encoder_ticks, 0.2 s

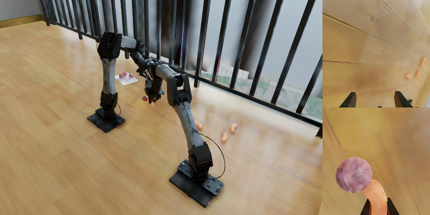R joints 63 145 139 -72 -9 -2, 215 179 68, -6 23 -97, 91 -38 -14, 20. L joints 18 101 77 -59 38 -9, 358 318 133, 28 -55 -78, 33 -71 62, 50. Camera -545 -564 788, 61 54 -58, 67 -75 1
2770,3703,3624,1225,1948,2020,20,2255,3196,2923,1377,2483,1942,50

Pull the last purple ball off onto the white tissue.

2707,3638,3555,1246,1878,2105,0,2224,3165,2866,1413,2544,1873,51
